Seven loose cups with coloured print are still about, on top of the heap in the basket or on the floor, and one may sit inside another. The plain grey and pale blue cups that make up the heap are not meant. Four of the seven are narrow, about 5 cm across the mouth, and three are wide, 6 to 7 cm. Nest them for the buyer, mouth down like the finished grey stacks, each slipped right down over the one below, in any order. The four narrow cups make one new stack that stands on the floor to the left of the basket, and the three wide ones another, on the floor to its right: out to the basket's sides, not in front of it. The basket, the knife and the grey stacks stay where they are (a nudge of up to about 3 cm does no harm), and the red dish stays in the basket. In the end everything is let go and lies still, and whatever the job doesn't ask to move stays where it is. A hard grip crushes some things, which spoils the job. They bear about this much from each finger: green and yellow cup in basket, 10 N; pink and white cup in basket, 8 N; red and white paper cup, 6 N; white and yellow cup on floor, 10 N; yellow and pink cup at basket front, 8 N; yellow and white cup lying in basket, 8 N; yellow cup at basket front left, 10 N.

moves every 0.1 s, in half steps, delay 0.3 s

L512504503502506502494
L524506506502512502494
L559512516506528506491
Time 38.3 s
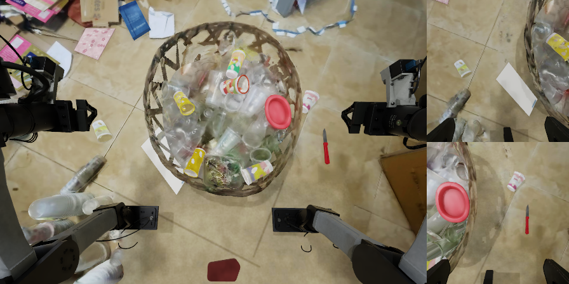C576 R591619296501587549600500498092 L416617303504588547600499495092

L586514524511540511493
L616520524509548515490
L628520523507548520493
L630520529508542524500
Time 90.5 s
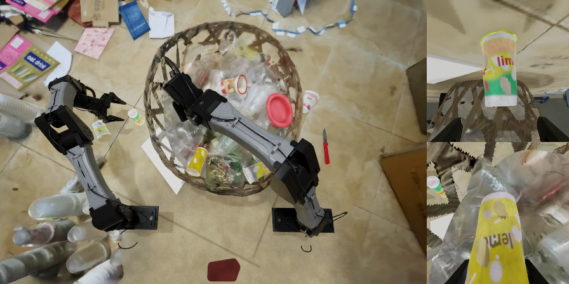C576 R477664328475583550587498549050 L398715344573568501501498600077

R489436509511502511500 L492502495
R489438509511502511500 L492502495
R489436509511500511500 L492500495
R489436511513500511500 L492502495
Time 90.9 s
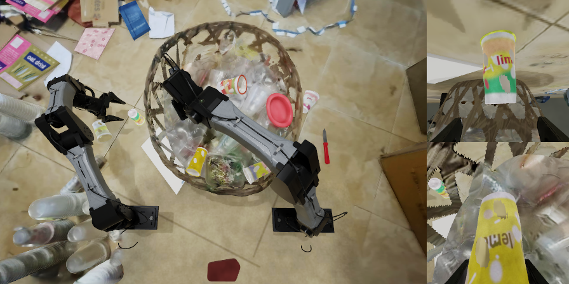C576 R477662328474583550587498549050 L398715344573568501501497600077

R489436509513500511500 L492502495
R489436509511500511500 L492500495
R489436509511502511500 L492500495
R489436509511502511500 L494500494
R489436509513500511500 L494502494
R487436511513500511500 L494500494
R489436511513500511500 L494500494
R489436511513502511500 L494500494
R489436511511502511500 L494500494
R487436511513500511500 L494500494
R487436511513500511500 L494500494
R489438511513500511500 L494500494
R489438511513502511500 L494500494
R489438511511502511500 L494500494
R489438511511502511500 L496498496
R487438511513500511500 L496494498
R487438511513500511500 L496492500
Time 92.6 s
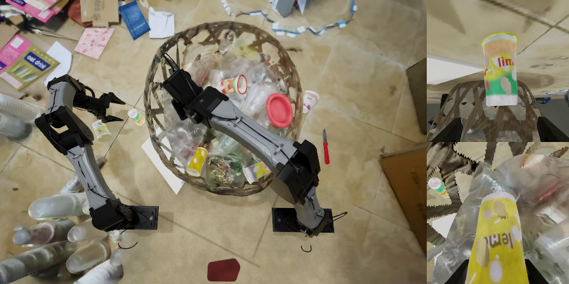C576 R477662328474583550587498549050 L397716343572569500502498600077

R489438511513500511500 L496492502
R489438509511500511500 L496490502
R495434508509496511500 L500478502508504499500
R501430508505492514500 L504466502512506497500
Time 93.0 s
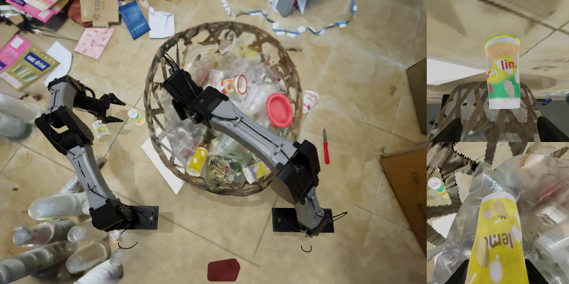C576 R477662328474583550587498549050 L397716343572569500502499600077

R520414499497478520500 L516428501528516494495
R541398491490468529500 L526386506543522491495
R572384473492460535500 L541340509563530490494
R585382454499454538500 L553318510573536487500
R565400453513444547500 L565316506577538487500
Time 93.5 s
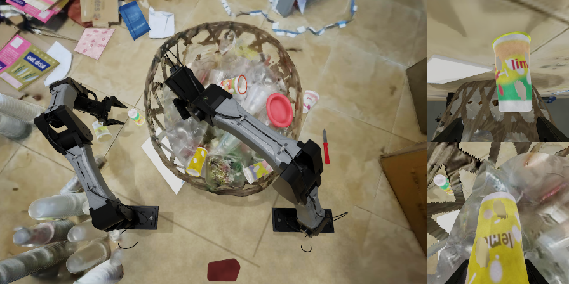C576 R481658328467584544584505554050 L400714339574567497508496600073

R542414463526438554500 L574324499577540487500
R519448461526432558500 L578328493579536486500
R503474454522430561500 L576326491581532488500
R459484463528426558500 L573324487585526488500
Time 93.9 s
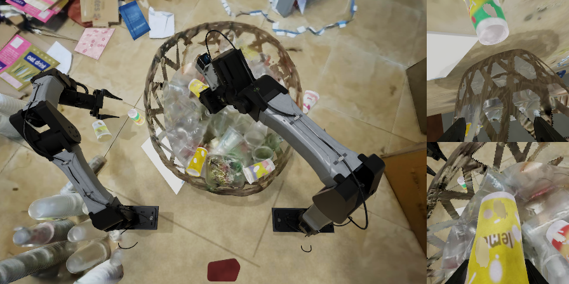C576 R496645326442572539570519569050 L406688339578563506523463590070

R426480471534424554500 L575324485590524490500
R389482494547428543500 L587332478590530490500
R370508507552434530500 L594338471590536490500
R363516514554444520500 L606358471586546492500
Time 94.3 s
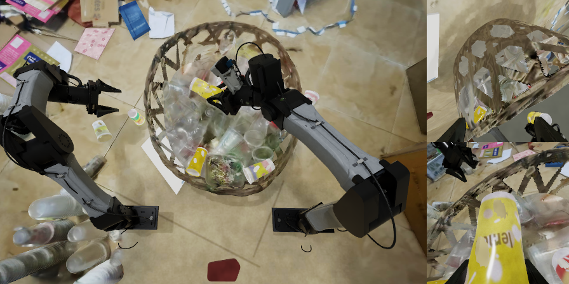C576 R494642326414542528539520590050 L416664336581556517533432566070

R367494515558454520500 L612372468584552492500
R399474511551466518500 L606400473570550493500
R426472507541476515500 L593418480560542494500
R456474503527486510500 L564436492546528495500
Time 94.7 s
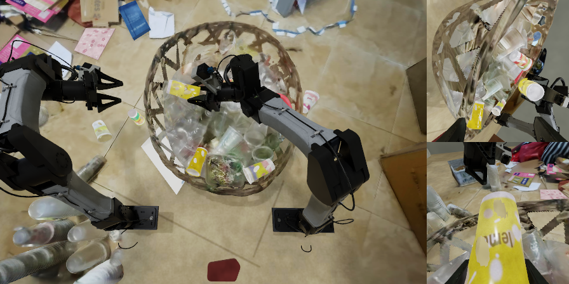C576 R473649330404525509508497600050 L433642330587546517542412523070

R472474502517490507500 L544444495536516496500
R480474499510494505500 L528450498526508494500
R480472501510494505500 L520454497520504495500
R482476499508494505500 L516458497518504495500
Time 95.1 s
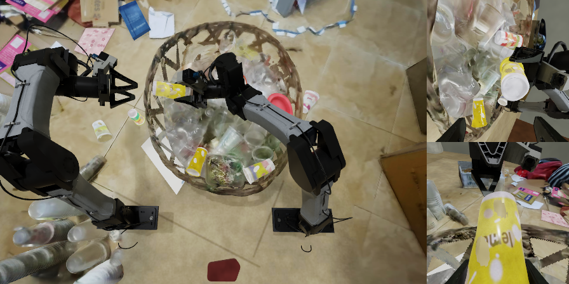C576 R468649330403522506503487599050 L442638329589543511543410504070

R482474499508494505500 L516458497516502495500
R480476499508494505500 L516460497516502495500
R480476499508494505500 L516460495514502493500
R482476499506494506500 L516460493512502493500
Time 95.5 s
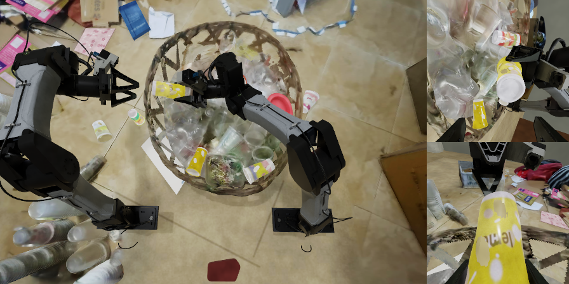C576 R468648330402521506503486599050 L443638329589543512543410501070

R482474501506494506500 L516462495512502493500
R482476501506494506500 L516462495512502493500
R482476501506496506500 L516462495512502493500
R482476501506496506500 L516462495512502493500
R482476501506496506500 L516462495512502493500
R482478501506496504500 L514468495510502495500
R482478501506496504500 L508478497506502496500
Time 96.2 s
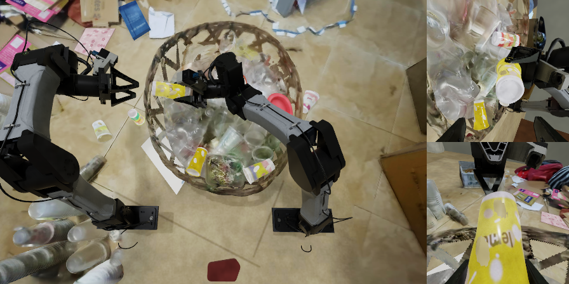C576 R468648330402521505502485599050 L443637329590543512543410499070

R482476501506496506500 L504490500
R482476501506496506500 L500496502
R482478501506496504500 L500498502
R482478501506496504500
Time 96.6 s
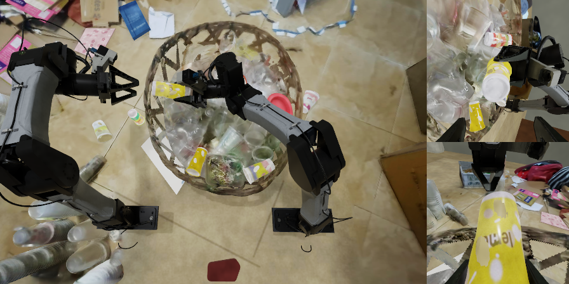C576 R468648330402521505502485599050 L444633328591540513541409496070

R482478501506496506500
R482476501506496506500
R482478501506496504500
R482478501506496504500
R482478501506496504500
R482478501506496504500
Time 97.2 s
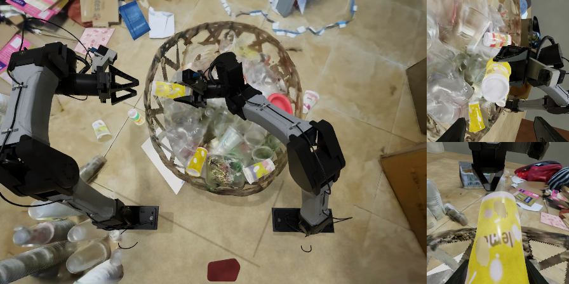C576 R468648330402521505502485599050 L445633328591540513541409495070

R482478501506496504500
R482476501506496506500
R482476501506496506500
R482478501506496504500
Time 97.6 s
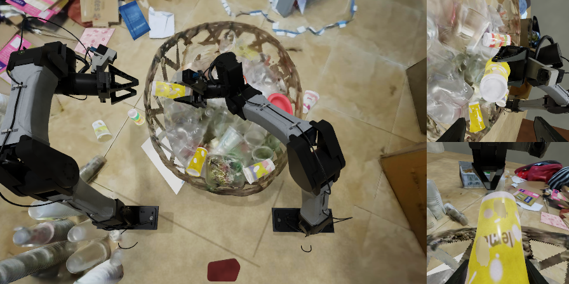C576 R468648330402521505502485599050 L445632328591540513541409494070

R490490501504498502500 L510510505
R500500500500500500500 L521518507
L543532507496500496500
L552540500488500495500
R496492500 L554534492483498493500
R496490500 L535516490486496495500
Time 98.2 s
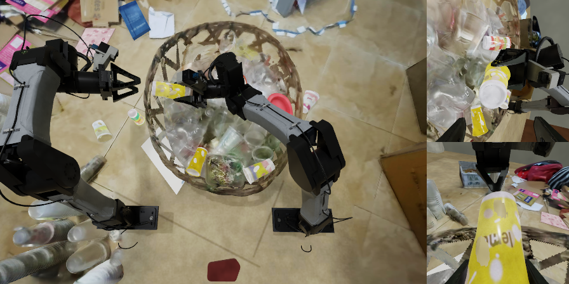C576 R468649330403522505502486599050 L447634331591540514541410488070

R496490502 L527508488486494495500
R496490502 L525506490488496497500
R496490502 L527508488488496497500
R496490502 L525510488490496497500
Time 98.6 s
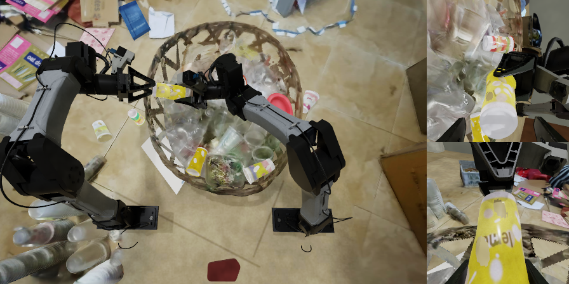C576 R468649330403522505502486599050 L455639332592538513540409490070

R496490502 L521510488490496499500
R496490502 L517506487490496499500
R496490502 L517508489490498499478
R496490502 L515508489492498501478
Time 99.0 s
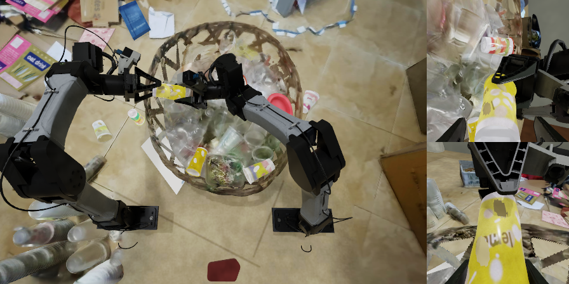C576 R468649330403522505502486599050 L459641332592537513539408491070

R496490502 L513508491494498500490
R496490502 L511506489494498500500
R498492502 L505504488494498500500
R498494502 L501504488494496500500
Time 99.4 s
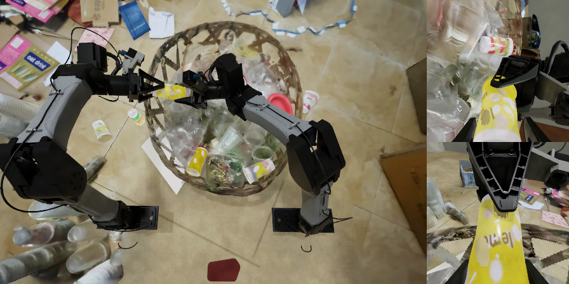C576 R468649330403522505502486599050 L461642333592537512538408493049

L499502490
L499502488
L499502488
L499502490
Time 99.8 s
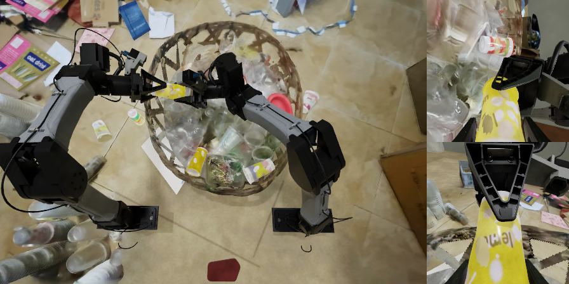C576 R468648330402521505502485599050 L462642333592537512538408494049

L499502490
L499502490
L499502490
L499502490
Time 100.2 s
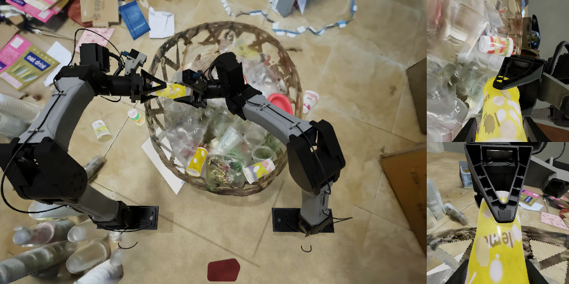C576 R468648330402521505502485599050 L462642332592537512538408495049

L499502490
L499502492
L500502496
hold
L500504498
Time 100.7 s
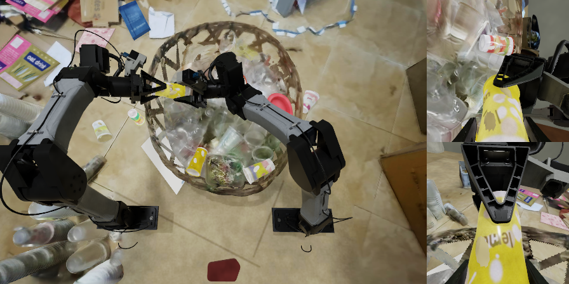C576 R468648330402521505502485599050 L462642331592537512538407495049

L500504498
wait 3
L500502500500500502493
L500502500500500502493
hold
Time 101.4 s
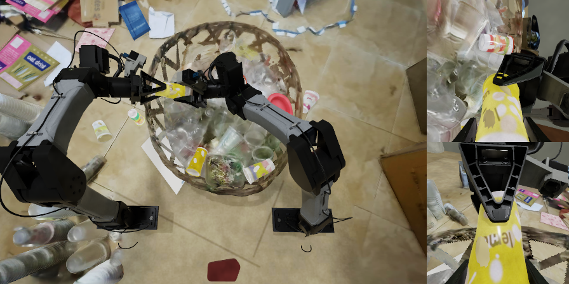C576 R468648330402521505502485599050 L462642331592537512538407496049

hold
hold
hold
hold
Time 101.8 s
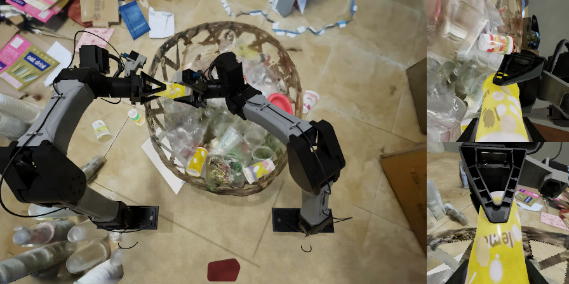C576 R468648330402521505502485599050 L462642331592537512538407496043

hold
hold
hold
R500500498500500500529
R500500498500500500529
R500500498500500500514
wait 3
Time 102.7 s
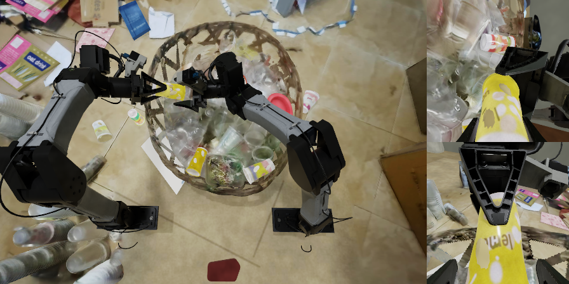C576 R468648330402521505502485599078 L462643331592538512539408496043

R506500500
R512498499
R538494497
R562488496
R597472487494504496495
R623446485492510497495
R593434476479526491492 L486494501500498502500
R550440464463540485494 L474490500500494504500
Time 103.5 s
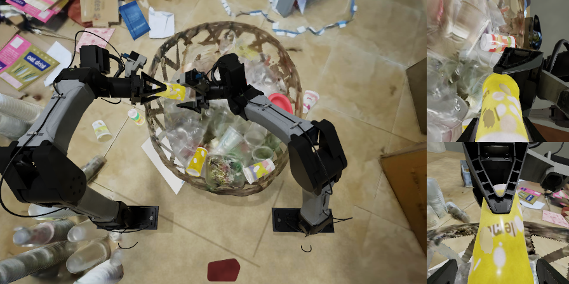C576 R474651330403524505502490599076 L462643331592538512539408496043

R517470457448554478492 L440476500505486516500
R503496458442564474495 L406464501508478526500
R507514459440574474500 L369458497511474541500
R515520463442582474500 L351462492512474553500
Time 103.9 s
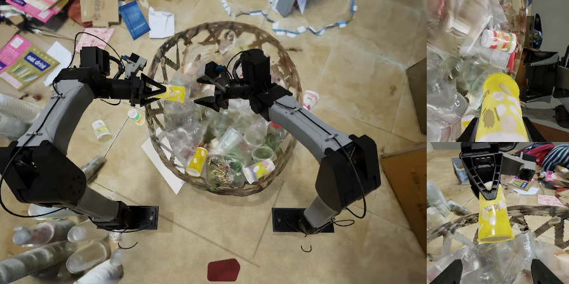C576 R485641325407533515517505598066 L460643329591540512540408501043

R521524456444588472500 L338492501511478569500
R525522450446590472500 L332520512508482580500
R522522438450590469500 L351572524503492578500
R516512437456592469500 L368616533497498570500
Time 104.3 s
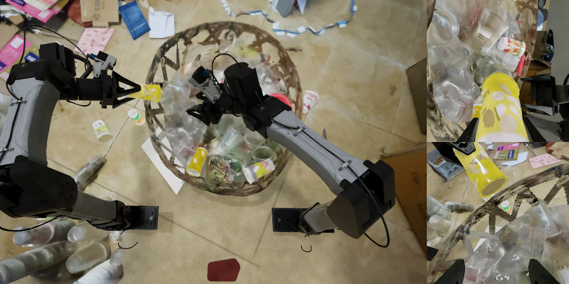C576 R483646312425559529554530579064 L435634327575560526561421508043

R504498436464590470500 L402662537484502563500
R494496438466590472500 L428686535472502560500
R490518441464590470500 L450698530459498567500
R490532443464590470500 L464698531453496575500
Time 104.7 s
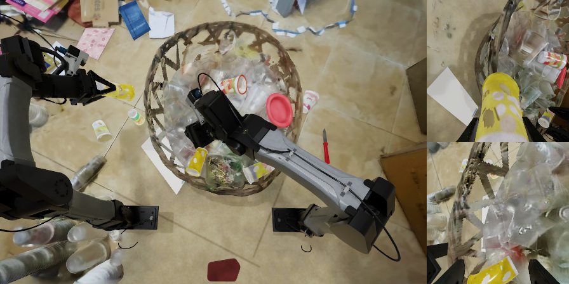C576 R483651294454584529584531545064 L418646333551580531583445506043

R492532442468592472500 L464692525457492575500
R494528442472594472500 L451686519463486573500
R497532452480588475500 L442658502472484556500
R499538460488580479500 L443634488477486540500
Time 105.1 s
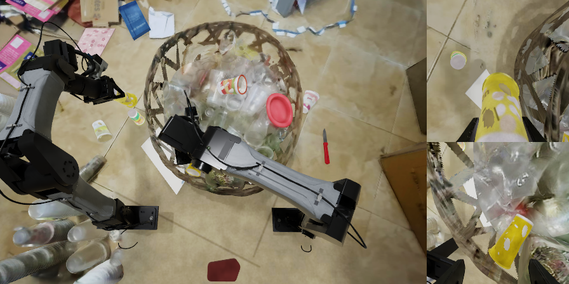C576 R482656280482596521598516509064 L418670339526595518596472507043

R505534482495558486500 L455594481482488525500
R506524496501540492500 L467570480487490517500
R504510506504524498500 L477552482489492513500
R504504506504514498500 L483544483489492509500
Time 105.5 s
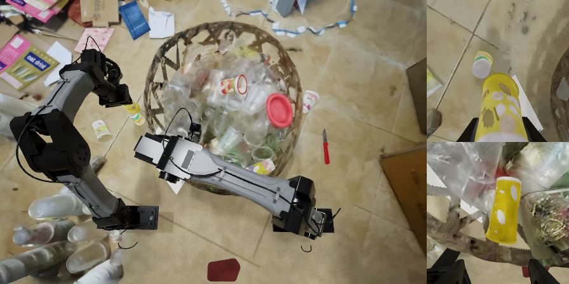C576 R481662271503599511596500472064 L413688342506599511599493511043

R506504506504508496500 L485540485489492509500
R506502506504504496500 L485540485488494507500
R504502506504504496500 L485540485488494507500
R504502506504504496500 L487540485488494507500
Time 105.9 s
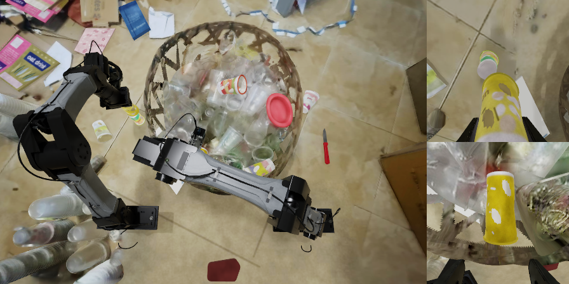C576 R481663271504599511593500464064 L412690341504599511599495512043

R506502506504504496500 L487540485488494507500
R506502506504502496500 L487540485488494507500
R506502506504502496500 L485540485488494507500
R506502506504502496500 L487540485488494507500
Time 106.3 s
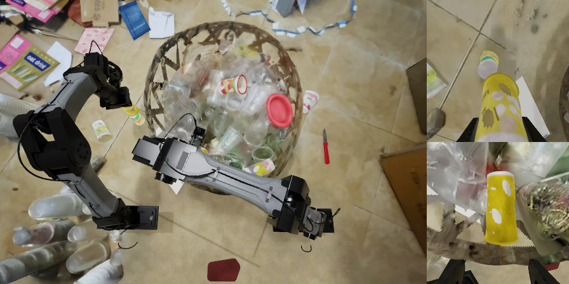C576 R481663271504599511593500464064 L412690341504599511599495512043

R506502506504502496500 L489532487490494507500
R506502506504502496500 L489524489494494504500
R506502506 L489524491494494504500
R504502506 L491524491494496504500
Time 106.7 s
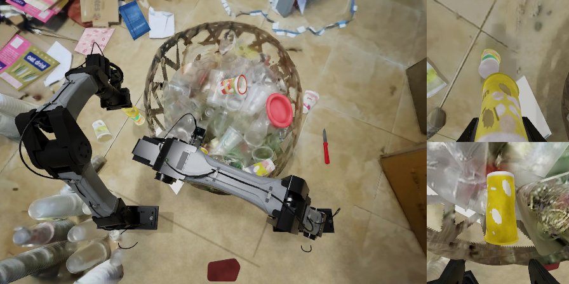C576 R481663271504599511593500464064 L411692341503600509599496512043

R504502506 L491522491494496504500
R504502504 L491522491494496504500
R504502504 L491522491494496504500
R504502504 L491522491494496504500
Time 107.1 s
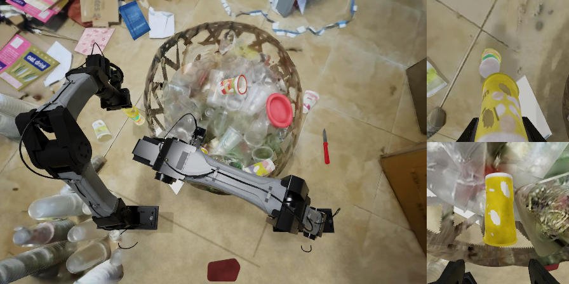C576 R481663271505599511593500463064 L411692340503600508599496512043

R504502504 L491522491494496504500
R504502504 L493520492494496502500
R502502502 L496516494496496502500
L496508496
L496502498
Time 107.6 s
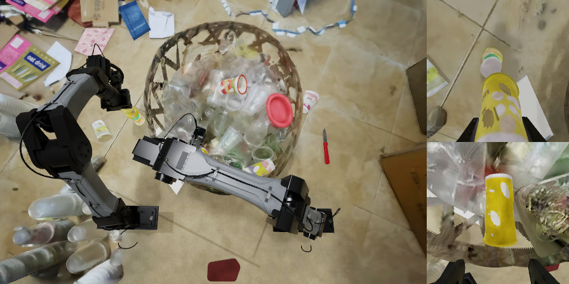C576 R481663271505599512593500463064 L411694340501600507599498513043

hold
hold
hold
R502512500496500500495 L495502508
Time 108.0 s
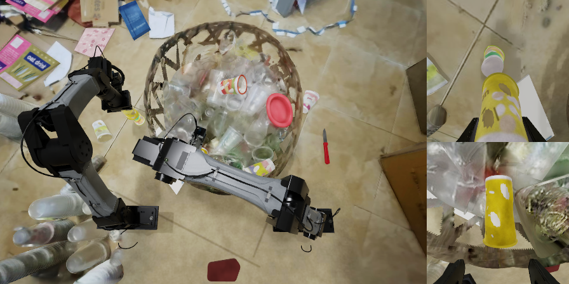C576 R481663272505599513593500463064 L410695339501600506599499514043

R504524500492498503495 L489502517
R508536499490498501500 L486508525
R510536497490496501500 L482506533
R508526495490496503500 L482502533
R508518497492496505500 L484498529
R506512500492498505500 L488498525
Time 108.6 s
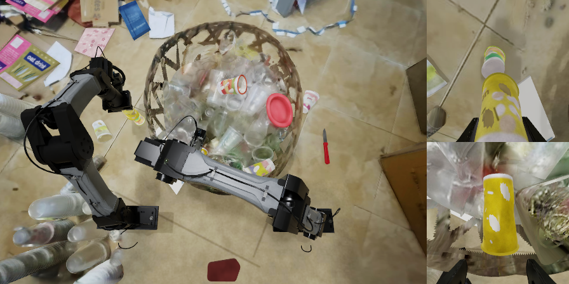C576 R481669271506599511593498463059 L409698341501600505599499515043

R506506500492498505500 L490498523
R506502500494498506500 L490500523
R506506500494498504500 L488502523
R506500500494498504500 L489500521502502500500
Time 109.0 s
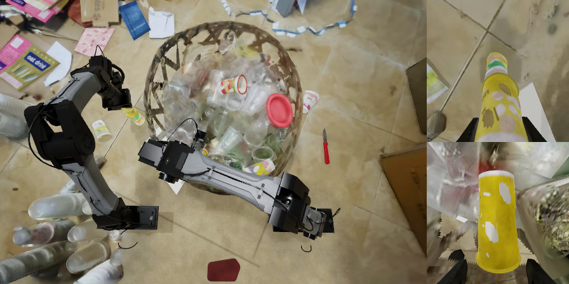C576 R482673271507599509593497464059 L408700343501600505599499516043

R504494500496498506500 L491496517
R504492500496498506500 L493490515
R506490500496498504500 L493488515
R504486500496498506500 L493488515
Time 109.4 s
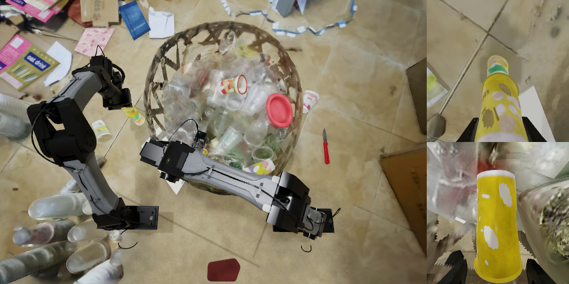C576 R482675271506599509593497464059 L407702345501600504599499516043

R504486500496498506500 L493488513
R504486500496498506500 L495490512
R504486500496498506500 L495490512
R504486500496498506500 L495490512
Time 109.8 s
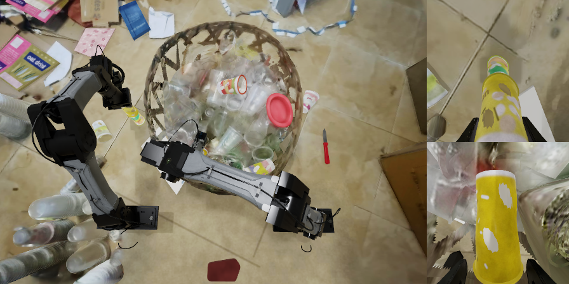C576 R482675271507599509593497464059 L407701345501600504599499516043

R502484500496498506500 L495490512
R500484500 L495490512
R500488498 L495490512
R500494498 L495492510
L497494508
